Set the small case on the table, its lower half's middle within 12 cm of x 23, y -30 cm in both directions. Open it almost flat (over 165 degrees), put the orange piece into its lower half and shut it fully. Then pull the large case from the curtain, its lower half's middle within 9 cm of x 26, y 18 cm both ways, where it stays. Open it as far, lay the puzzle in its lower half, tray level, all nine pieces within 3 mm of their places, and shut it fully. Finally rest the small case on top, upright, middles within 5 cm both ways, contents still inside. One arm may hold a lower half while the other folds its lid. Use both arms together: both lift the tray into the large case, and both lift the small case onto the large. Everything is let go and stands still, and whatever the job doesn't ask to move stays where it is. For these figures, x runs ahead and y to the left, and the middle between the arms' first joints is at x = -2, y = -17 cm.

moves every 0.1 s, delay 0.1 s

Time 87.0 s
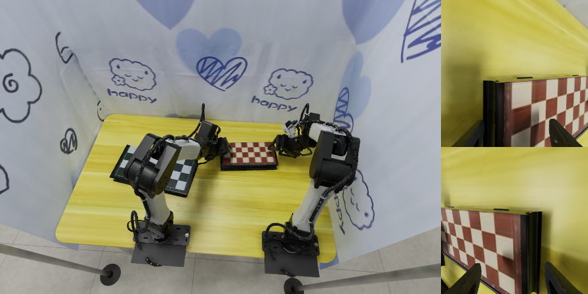C557 R562714384443579522581559499065 L511715384553575540581441505065

R495514492496500501500 L496508495497498500500
R496510494 L496508495497498500500
R498508497 L496507495
R499507497 L497505496
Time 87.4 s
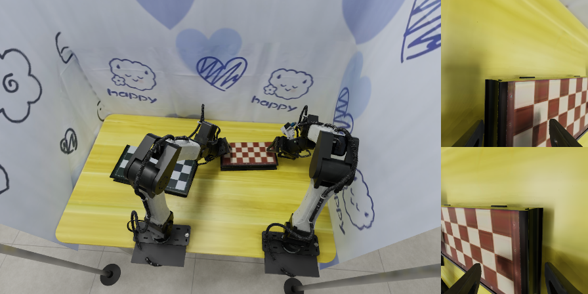C557 R561716382442579521581559498065 L511716384552575540580441507065

R499506498 L498502498
R500505498
R500505498
R500504498
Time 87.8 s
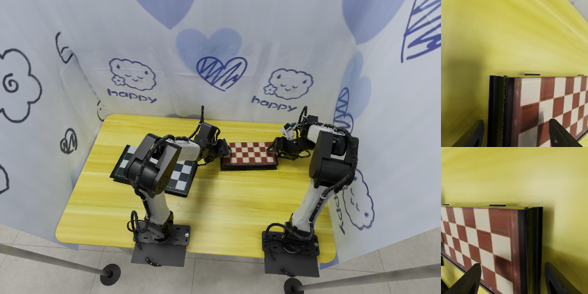C557 R561717382442579520580559498065 L510717383552576539580441508065

R500502499
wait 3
R493500500500498500500 L507500495500503500500
R486500500501496500500 L514500490500505500500
R482500499501495500500 L518500486500507500500
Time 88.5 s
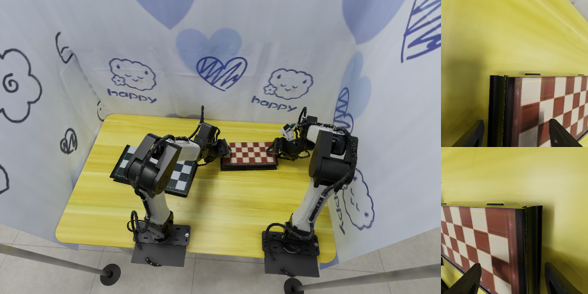C557 R560718382442579519580559498065 L510717383552576539580441508065

R483500499500495500500 L520500484500507500500
R490499500 L513500489500505500500
R493497501 L509499493500504500500
R494496500500499503500 L509496496500503498500
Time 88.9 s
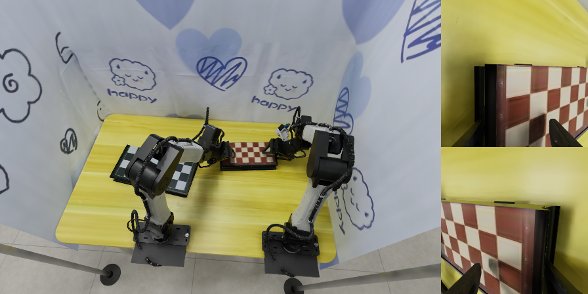C557 R557718381443580516582558501065 L514718381552577538582442505065

R496494499500500505500 L508493500501503496500
R494494499500500505500 L509492500501503495500
R493494498500500506500 L511491500502504495500
R493494499500500506500 L511491500502504495500
R493494499500500506500 L511491500502504495500
R493494498500500506500 L511491500502504495500
R493494499500500506500 L511491500502504495500
R493494499500500506500 L511491500502504495500
R493494499500500506500 L510491500502504495500
R493494498500500505500 L510492500501504495500
R493494498500500505500 L509492500501503496500
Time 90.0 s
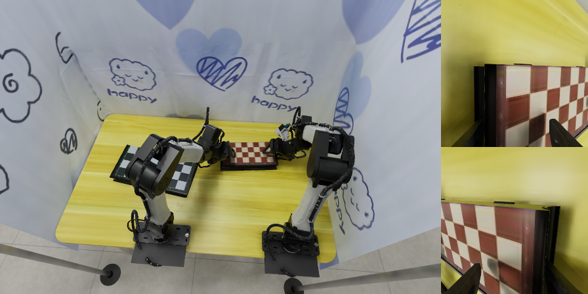C557 R557718381443580517582558501066 L514718381553576538581442504065

R492494499500499505500 L508493500501503496500
R492495499500499505500 L507493500501503497500
R492495499500499504500 L507494501501502497500
R492495499500499504500 L507494501501502497500
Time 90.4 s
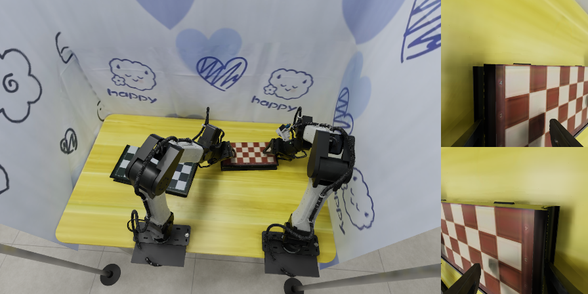C557 R558718381442580517581559500066 L514717380553576537581441504066

R492495499500499504500 L507494501501502497500
R492496499500499504500 L506494501501502497500
R492496499500499503500 L507494501501502497500
R493496498500499503500 L507494501501502497500
R493496499500499503500 L507494501501502497500
R493496499500499503500 L507494501501502497500
R493496499500499503500 L507494501501502497500
R493496499500499503500 L507494501501502497500
R493496499500499503500 L507494501501502497500
R493496498500499503500 L507494501501502497500
R494490501501499502500 L508485502502502497500
R495483503502498500500 L509475503503501497500
R495475503 L509468503503501497500
R495467503 L509460503503501497500
R496464504 L509457504503501497500
R496463503503498499500 L509459503503501497500
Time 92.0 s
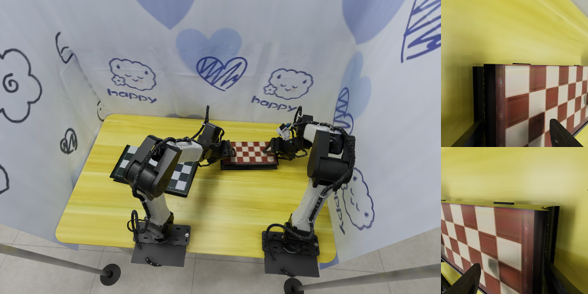C557 R557716381442580516581559499066 L514714380553576537581441503066

R495476501503499500500 L508474503503501497500
R495489499 L508488502503501497500
R495493499 L508491502503501497500
R495493499 L508491502502501497500
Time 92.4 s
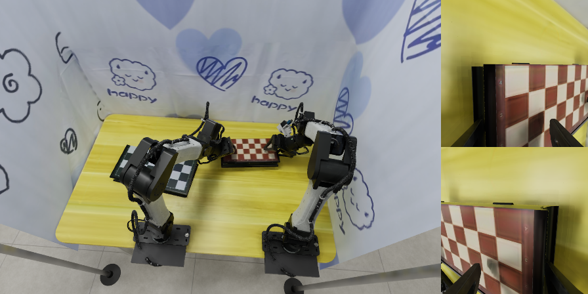C557 R558713382442580517581559500066 L514711381554576538581441503066

R495492500 L508491502502501497500
R495492500 L508491502503501497500
R495492500 L508491502503501497500
R495492500 L508491502503501497500
R495492500 L508491502502501497500
R495492500 L508491502502501497500
R495492500 L508491502502501497500
R495492500 L508491502502501497500
R495492500 L508491502503501497500
R495492500 L508491502502501497500
R495492500 L508491502502501497500
R493482501 L503486500501501499500
R492473502 L499480497499501501500
R487465502503499499500 L494473494
R483457503504499499500 L490465493499502500500
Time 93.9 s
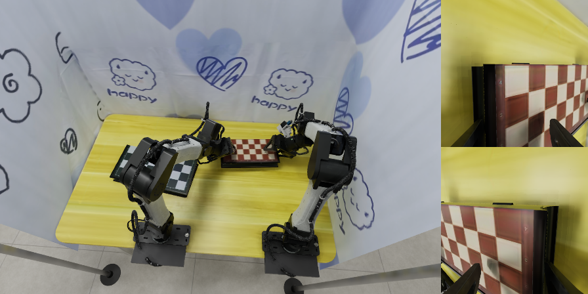C557 R557713381442580516580559499066 L514710380553576536581442503066

R475453506507500498500 L481463492
R470454508509500498500 L476466490499503499500
R463459506508500498500 L468472486498503499500
R458464505508501498500 L464478482497504499500
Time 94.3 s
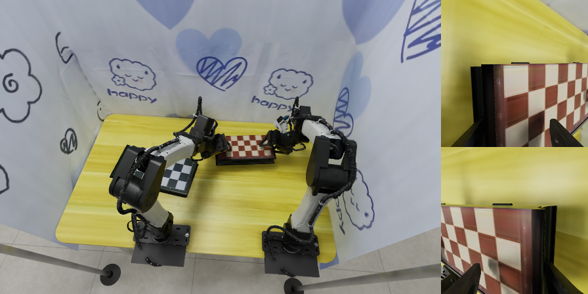C557 R550704381441579518580560500066 L507702379553576537581442504066

R453467505508501498500 L461483478496505499500
R451470505509502498500 L459488474495506499500
R449473506510502499500 L459495469493506499500
R448474508511503500500 L460500464491507499500
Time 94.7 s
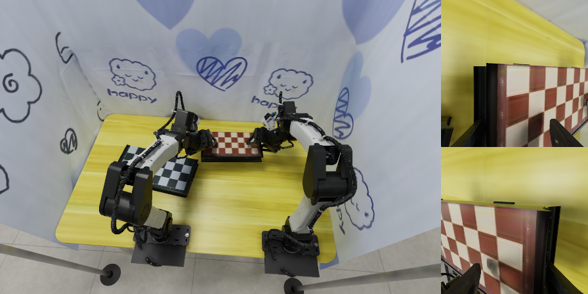C557 R535698378441579516580559501066 L492695379552575541581441503066

R447472513513503501500 L461503461489507498500
R446469517516504502500 L462505458488507497500
R446467521518504502500 L464507455486507496500
R445465523520505503500 L467508453485507495500
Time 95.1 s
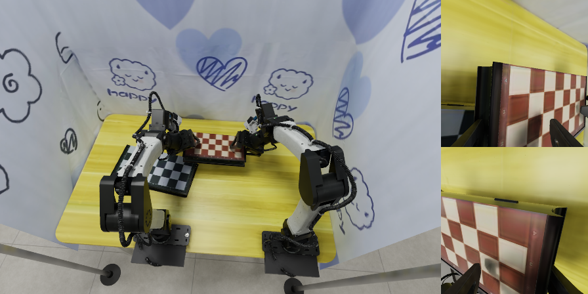C557 R518698373441580511581559499066 L475693376551574543582442503066

R445464526521505504500 L469508451484507493500
R444462529522506505500 L471505451484507492500
R442461532523506506500 L472503452484507491500
R441461535524507506500 L474504454483506491500
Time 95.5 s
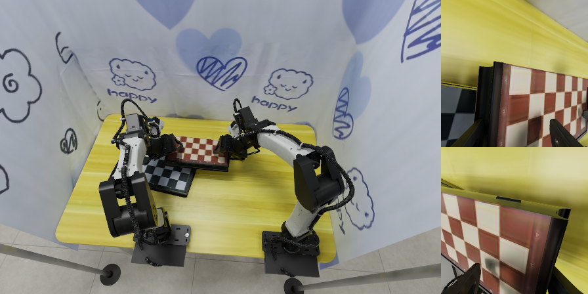C557 R502698366441580508581559499066 L459693372551574543582443502066

R439462539524508506500 L474506453482506490500
R438463542524509507500 L476507451480505490500
R438464543525509508500 L478507450480505489500
R439464543525509508500 L481506450480505488500
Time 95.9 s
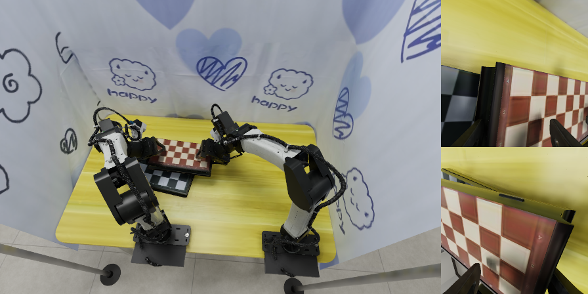C557 R486697361440580506580560501066 L443694369550575543582443502066

R442464544525510509500 L486505451480504487500
R445465545525510509500 L491504453480504486500
R450466545525511509500 L497504454480504485500
R453466546525511509500 L501505455479503484500
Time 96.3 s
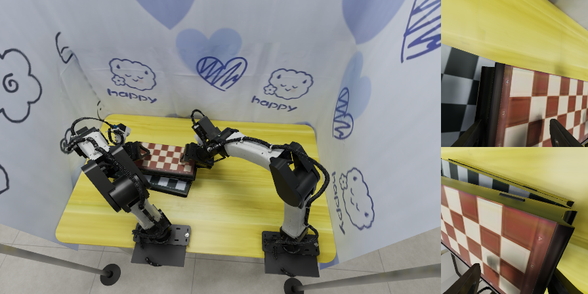C557 R472699358440580505580560502066 L429696366550575543583445501066

R457468546525511510500 L505507457479503484500
R460469547525511510500 L507508458480502484500
R466471548524510510500 L513510459480502484500
R469471548524510510500 L516511460479501484500
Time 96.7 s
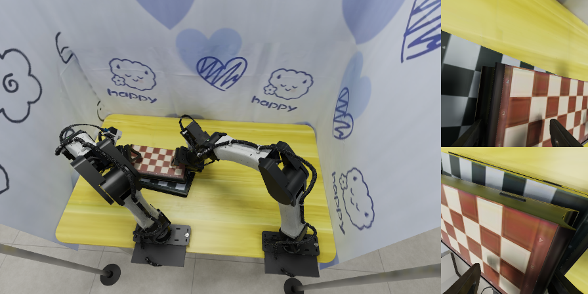C557 R463702356440580505580560502066 L420700364550575544583445500066

R475471549524510510500 L522508462479501484500
R477470548524509509500 L525507462478501483500
R480472548524509509500 L525508463479501484500
R482477548524509508500 L524512463479500485500
